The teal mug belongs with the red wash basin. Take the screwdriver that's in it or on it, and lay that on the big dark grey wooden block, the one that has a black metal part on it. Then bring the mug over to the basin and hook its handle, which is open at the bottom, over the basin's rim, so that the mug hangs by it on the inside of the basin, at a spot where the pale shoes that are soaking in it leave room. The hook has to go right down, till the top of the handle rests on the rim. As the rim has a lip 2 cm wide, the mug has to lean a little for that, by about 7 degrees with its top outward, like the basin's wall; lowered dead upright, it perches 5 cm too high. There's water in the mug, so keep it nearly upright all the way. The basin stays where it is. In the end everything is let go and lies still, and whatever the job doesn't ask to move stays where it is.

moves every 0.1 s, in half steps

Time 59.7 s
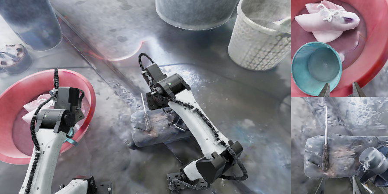C557 R508665348490592537598502521040 L413666334457578546580509559033

hold
hold
hold
hold
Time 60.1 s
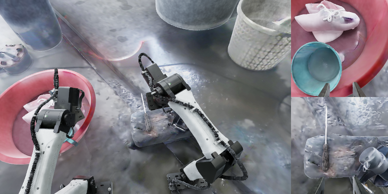C557 R508665348490592537598502521040 L413666334457578546580509559033

done
